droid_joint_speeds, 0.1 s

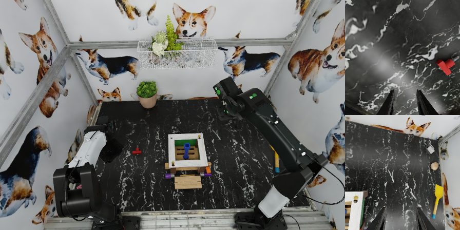R joints 29 96 113 -78 27 17, 365 -189 313, 59 -20 -78, 1 -97 25, 42. L joints 7 87 63 -61 0 -42, 276 336 106, 9 2 -100, 74 -67 6, 31. Camera -130 61 891, 64 -1 -76, -3 -100 -1

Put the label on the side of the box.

[0.00, 0.00, 0.00, 0.00, 0.00, 0.00, 0.56, 0.21, -0.03, -0.15, 0.06, -0.15, -0.50, 0.68]
